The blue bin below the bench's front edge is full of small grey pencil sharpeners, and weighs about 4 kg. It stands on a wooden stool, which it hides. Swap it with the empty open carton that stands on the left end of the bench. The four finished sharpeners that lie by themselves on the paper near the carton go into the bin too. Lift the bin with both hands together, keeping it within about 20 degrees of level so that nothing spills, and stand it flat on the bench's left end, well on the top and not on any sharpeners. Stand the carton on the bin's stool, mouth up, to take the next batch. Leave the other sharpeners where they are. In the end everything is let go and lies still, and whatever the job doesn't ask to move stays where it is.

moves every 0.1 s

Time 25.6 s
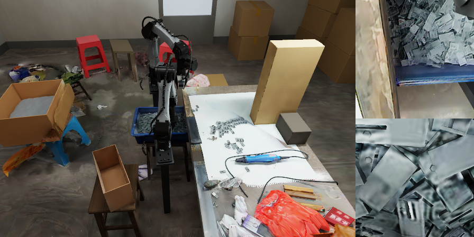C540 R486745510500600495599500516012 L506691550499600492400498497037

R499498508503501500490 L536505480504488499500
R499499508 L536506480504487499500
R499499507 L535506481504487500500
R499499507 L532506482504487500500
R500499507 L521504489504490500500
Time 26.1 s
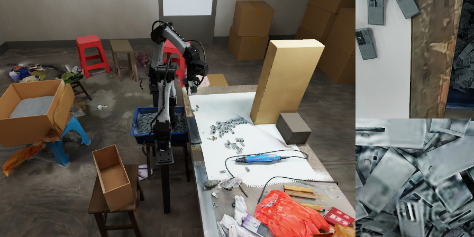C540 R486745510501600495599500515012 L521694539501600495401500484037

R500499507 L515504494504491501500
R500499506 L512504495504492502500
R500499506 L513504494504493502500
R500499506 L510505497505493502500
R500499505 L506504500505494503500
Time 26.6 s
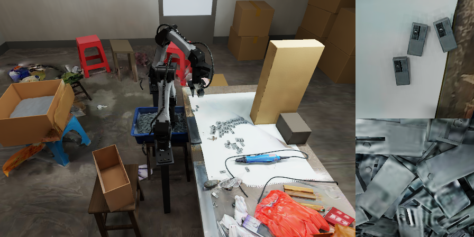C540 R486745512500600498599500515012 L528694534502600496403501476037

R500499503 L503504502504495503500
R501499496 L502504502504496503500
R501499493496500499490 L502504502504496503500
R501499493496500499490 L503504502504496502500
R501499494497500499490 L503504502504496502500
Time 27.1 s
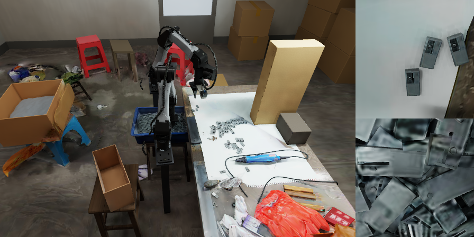C540 R486745513500600500599500515012 L531695532502600497404501473037

R501499494 L499504504504497502500
R501499495 L498503505504498502500
R501499497 L496503506504498502500
R501499498 L496503506503498502500
L496503506503499502500
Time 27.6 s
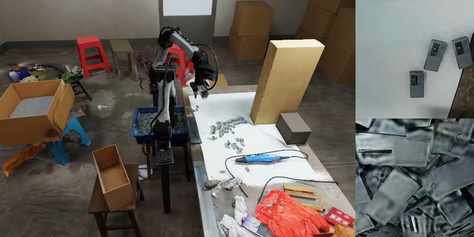C540 R486745512500600498599501515012 L532695532502600497404501472037

L496503506503499503500
L496503505503499502500
L497503504502499502500
L499501502
hold
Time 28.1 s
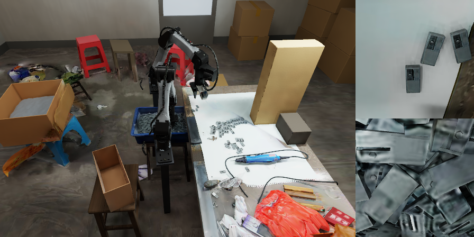C540 R486745512500600498599500515012 L531696533500600500404500471037

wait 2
R500499502
R500499502
R500499502501501500535 L500513501500501500500
R500499502501500500535 L499526501
R500499502501500500525 L498538501500502500500
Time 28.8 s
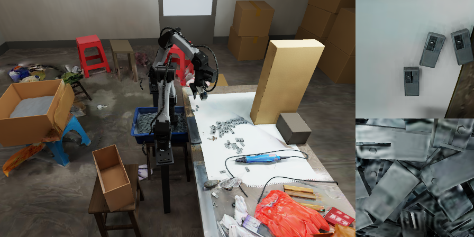C540 R486745511500600497599500515045 L530699534499600501404499471037

R500499502 L499544501
R500499502 L502538498
L505530496498502497500
R501488497 L505525496498502497500
R503477492 L504523497498502497500
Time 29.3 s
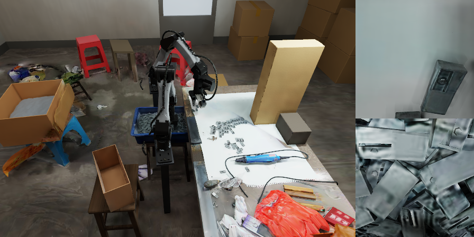C540 R486743512500600499599500515045 L530712534498600501404499471037

R504465488 L502517498
R505460483 L501512499
R506460478496500501500 L501512499
R505475479494500501500 L501512499
R505475476493500501500 L501512499499502499463
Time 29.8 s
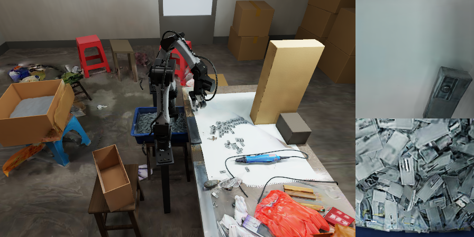C540 R487727510501600504599499514045 L531712534499600501404500471026

R504473474493499501500 L501512499499502499463
R505463474494500501500 L497512499499502501485
R504472480495500501500 L495512501500502501489
R505474476494501501500 L495512501500502501489
R507473474494502501500 L495512501500502501489
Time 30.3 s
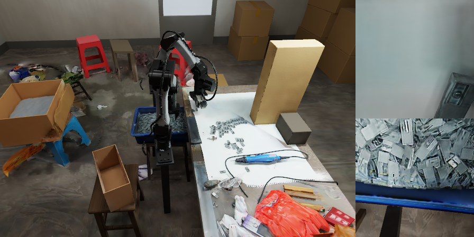C540 R489715503501600501599499513045 L531713534501600500404501471011

R509464474495503501500 L495512501
R512463471497507501500 L493497501
R514467467496510501500 L492482502
R518476463495515501500 L484476506
R519484459495519502500 L477469509
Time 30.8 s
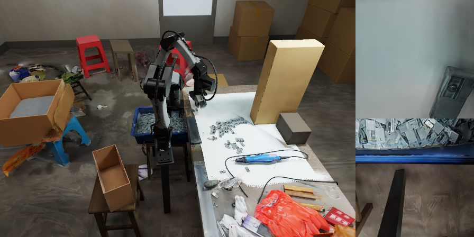C540 R495702494501600503600499500045 L530712535500600501404500471011

R519493457494522502500 L469469512
R518499454494524503500 L465471513
R518500456495524503500 L462479513
R518500458496525503500 L461485512
R518499460496524502500 L462488512
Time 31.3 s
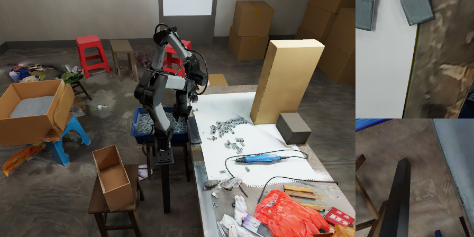C540 R506700479501600501594499467045 L517706542498600503404499472011

R517499461496524503500 L465489511
R517499470497524503500 L466490509497499498490
R516499478497523503500 L467492509496499498490
R515499494498523503500 L467496508496499498490
R516498506498524503500 L467499507496499498490
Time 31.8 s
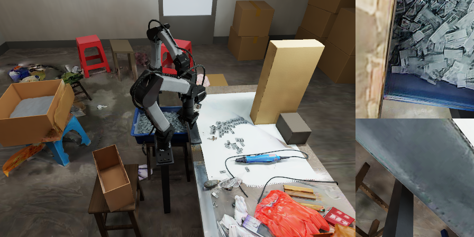C540 R513700470500600499580500440045 L502706548498600503404499473011

R518496523499525502500 L469506504496499498490
R520495534500526500500 L471511502496499498490
R518495541500525500500 L476517498496499498490
R517496544501524500500 L479520495496499497490
R516497544501523500500 L485523491495498497490
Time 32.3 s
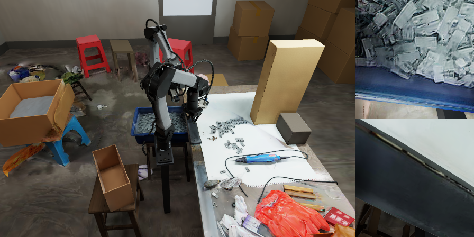C540 R519699481498600498563499422045 L491713551497600505404499473011

R515497545501523499500 L488526489495498497490
R514498545500522500500 L492530488495498498490
R514498545500522500500 L493533487496499498490
R514499544500522501500 L495533485495499498490
R513500543500522501500 L497533483495499497490
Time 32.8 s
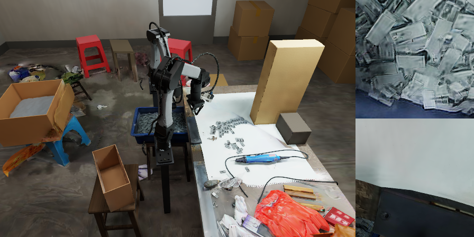C540 R526697500499600500541500409045 L486728550498600505404499473011

R511500542499522501500 L498533482494499497490
R510501541499522502500 L498533482494499498490
R506502527498516502500 L500521485494499498490
R505503523498515502500 L500518485495499498490
R504503520497514503500 L499516485495500498490
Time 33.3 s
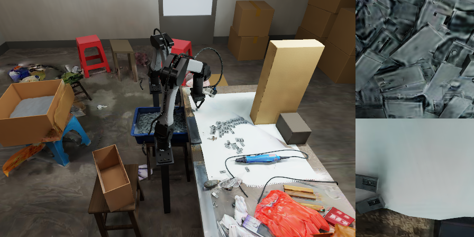C540 R530696514500600501522501402045 L486739547499600503404500472011

R505503523497513503500 L496519487496500499490
R504504517497510502500 L497512490497500499490
R501505512497509503500 L499504490496500499490
R501505510497508503500 L500499491496500499490
R502505512497507502500 L499498493
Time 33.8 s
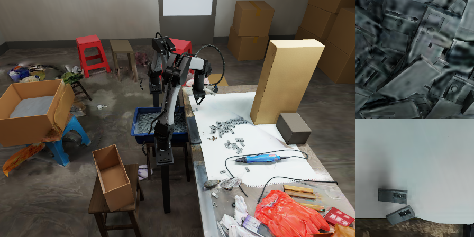C540 R532695520500600501511501401045 L485744546500600502404501472011

R502506511497506502500 L498498495
R501506510497505502500 L497498497
R502506509497505502500 L498498497
R502506509497505502500 L498498498
R502507508497505502500 L499498498
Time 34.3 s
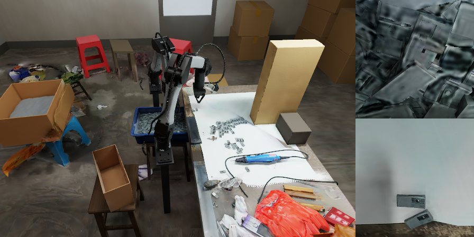C540 R533695525500600502506502400045 L485744545500600501404500472011

R501507505497503502500 L500498499
R500507502497502502500
R499507501497501502500
R500507501497501502500 L501498499
R500507501497501502500 L501498499
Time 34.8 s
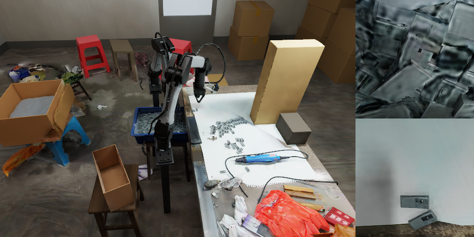C540 R533695525500600501504501400045 L484744545500600501404500472011

R500507501497501502500
R500506501
R499504500
hold
hold
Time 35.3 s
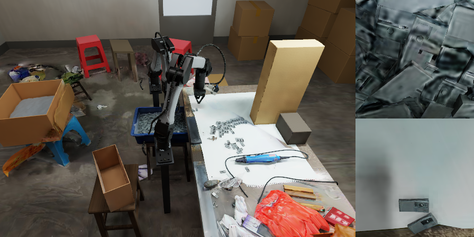C540 R533697525498600498503499400045 L485743545500600500404500472011

hold
hold
R500513501 L500501500500500500525
R499526502500501500500 L500500500500500500525
R499538502 L500500500500500500520
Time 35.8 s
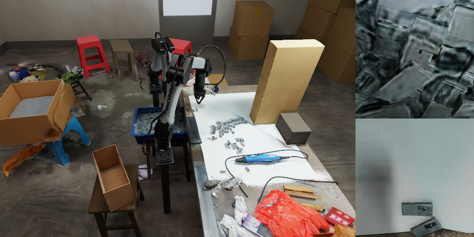C540 R533700526498600499503499400045 L485743545500600500404500472035

R498546501
R499541502
R501534503
R502527504503501498500 L501488504
R502525503503501498500 L502476509
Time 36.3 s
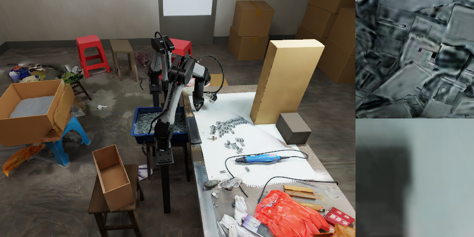C540 R532713526497600498502498400045 L485742545500600499404500472035

R501519502 L502464513
R501513500 L502460517
R500511499 L500460523504501502500
R500511499 L497474523506501503500
R500511499500500500460 L495474524506501504500
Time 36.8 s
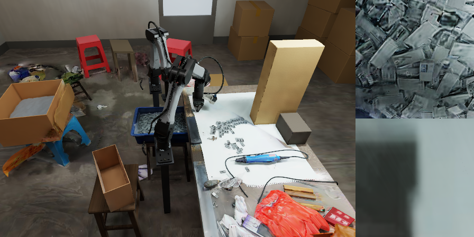C540 R532714526498600498501498400045 L487727547503600495404502471035

R500511499500500500460 L496470525506501504500
R499511496499500500474 L499461523504501502500
R498511495498500500474 L500468516503501502500
R498511495498500501474 L502470518504501502500
R498510495 L503470524505501503500
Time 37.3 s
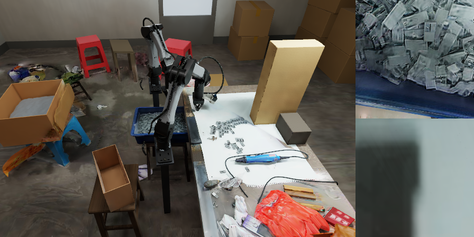C540 R533714527498600500501500400026 L487714554502600497404501471035

R498510495 L505466526504500503500
R497496494 L507467527502500502500
R495481494498499501490 L507472529502500503500
R495476494 L504480526503501504500
R483470492499494500490 L506483528502501504500
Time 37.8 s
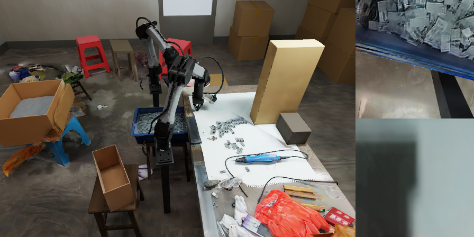C540 R532714526497600498502498400026 L491704564501600498406501466035

R474465492501490499490 L510483530501501504500
R464466491503486498490 L515485535500499503500
R459472487502485499490 L517487536500500503500
R458481486502484499490 L521489532499500503500
R460486487502484499490 L525490528499500504500
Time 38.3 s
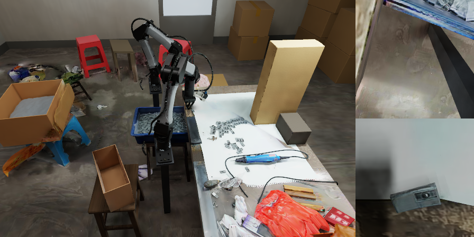C540 R516708521497600495518496402026 L497700579498600499410498457035

R460487489503484499490 L529491506498499504500
R462486492504484498490 L530493487498499504500
R462489493505484498490 L525494469498499503500
R463494493505484499490 L521495460498498502500
R465502493505484499490 L517497456498496502500
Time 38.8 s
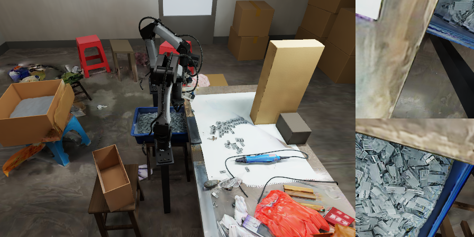C540 R498709516498600494538495408026 L507697573495600498410495457035

R467508495505485499490 L516497456498493502500
R471515498505487499490 L516498456498492502500
R475520502506488499490 L517498456498492501500
R482525505507490499490 L517498456498492501500
R486531506506491500490 L517499456499493502500
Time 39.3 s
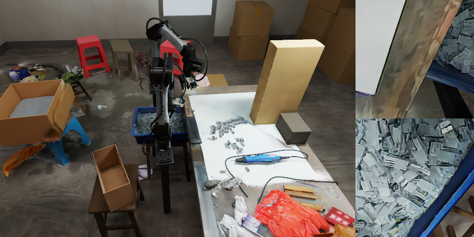C540 R485719512499600494553496415026 L513696556494600497412493454035

R491537507504493500490 L517499455499493502500
R493540508504494500490 L515499455499493502500
R494540510505494500490 L512500457500493503500
R494539510506494500490 L512500458500494503500
R496524512506495500490 L508501472500495503500
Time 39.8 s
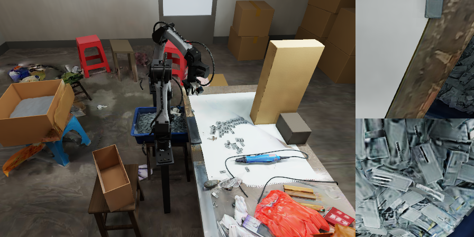C540 R482737510499600493558495419026 L519695539495600495414493450035

R496521512506495500490 L506502475501495503500
R496519513506495500490 L505502477501495504500
R496522509504495500490 L508502474501496503500
R497516504503496500490 L504504480501497503500
R499506505503497500490 L502504485501498503500
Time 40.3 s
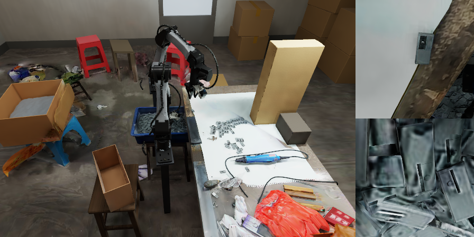C540 R481745512499600496560497420026 L522695530494600494416492447036

R500499506503498500490 L502504487501498503500
R500497506503498500490 L504504485501498503500
R500497504 L503504486501498503500
R500497503 L502505488501499503500
R500497502 L501505489502499503500
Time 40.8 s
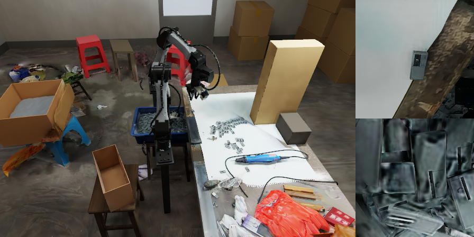C540 R481745513499600498561499421026 L523694526493600493417491446036

R500497501 L502505489502499502500
R500497501 L502505488
R500497501 L501505492
R500497502 L501505495
R500497503 L500506497
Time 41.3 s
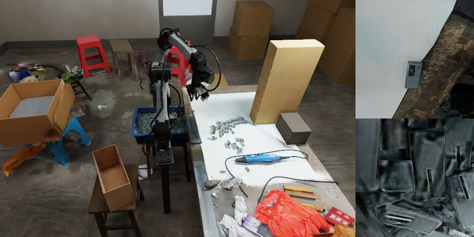C540 R481745513499600497562499422027 L524694523493600494417491445036

R500497503 L501506497
R500497502 L501506497
R500498502 L501506497
L500505498
L500503499
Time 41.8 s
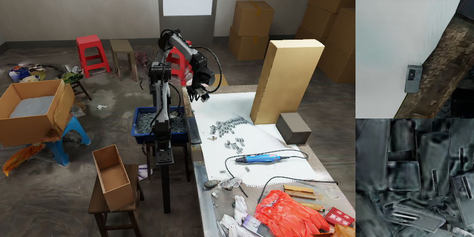C540 R481745514499600499562500422027 L524696523492600495417490445036

hold
hold
hold
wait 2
R500500500499500500526 L497512499501505498500
R500500500499500500526 L495523498502510496500
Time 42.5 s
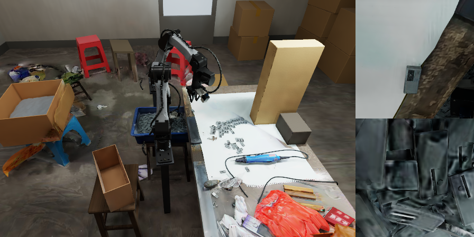C540 R481745513499600498562499422029 L524696523492600495417490445036

R500500501500500500522 L494536499503513495500
L496543500503514494500
L502540500502510494500
L506535500500506495500
R500495502 L508529499499503495500
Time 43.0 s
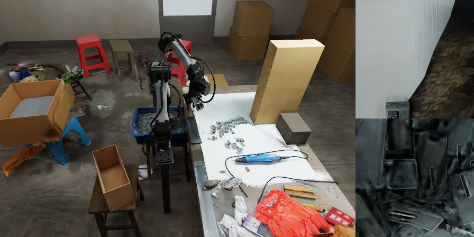C540 R481745513499600498562499422051 L520710523493600500411494455036

R500490501 L507526499499502496500
R500485500 L506518500500502497500
R500482501 L504513501500502497500
R500479500 L504513501500502497464
R500478498 L504513501500502497464
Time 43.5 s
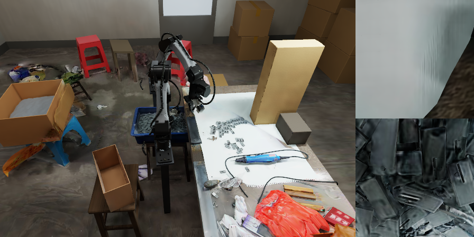C540 R481739514499600499562500422051 L522712522496600499411496455013

R500476497 L501513502500502499485
R500474496499501500500 L500512502500502500489
R500476495499502500500 L499497504500502500489
R500479493499504500500 L498482504500501500489
R500486493499504500500 L498480504
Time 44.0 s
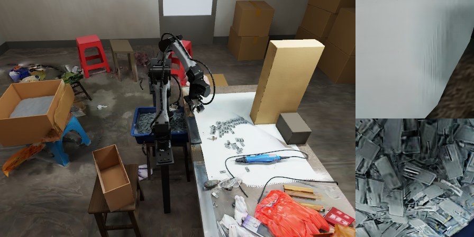C540 R481730514499600500561501421051 L521712522496600499410496456012

R499489492499506500500 L491473512
R499491489500508500500 L485466518499501498490
R498491487501510500500 L478468525499501497490
R499492485501511500500 L473473530499501497490
R499497484501512500500 L471483532500501497490
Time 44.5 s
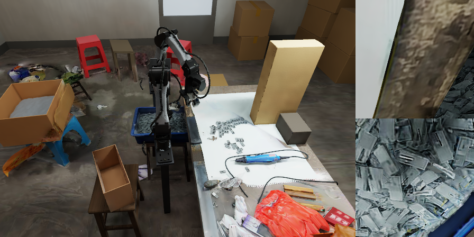C540 R480726512499600503554503416051 L514706530495600500410496457012

R499501484501512500500 L472488531500500497490
R499504484502513500500 L475491529499500496490
R499504487503513500500 L477491527498500495490
R500504490504513500500 L477496526498500494490
R500503492505513500500 L477501525498499494490
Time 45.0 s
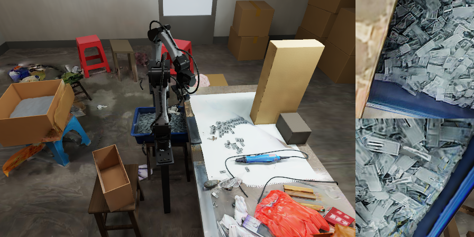C540 R480726506499600503544504410051 L502706542495600502409496458012

R500504492505513499500 L479510521498499495490
R500503491505513499500 L482516518498499495490
R501504491505514498500 L487523512497499495490
R502504492505514498500 L490527508497499494490
R502504492505514498500 L495530502496498494490
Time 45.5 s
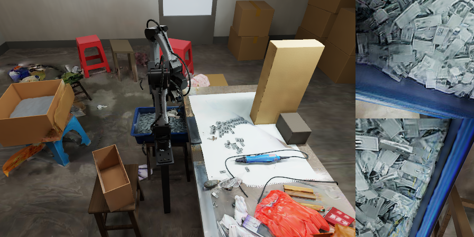C540 R479727501500600508530508405051 L490716552495600504409497458012

R503504492505514498500 L498532498495498494490
R503503491505514498500 L501536495496498495490
R503503491505514498500 L502538494497499495490
R503502495504511498500 L505525492496499495490
R503503495503510497500 L505521492496499495490
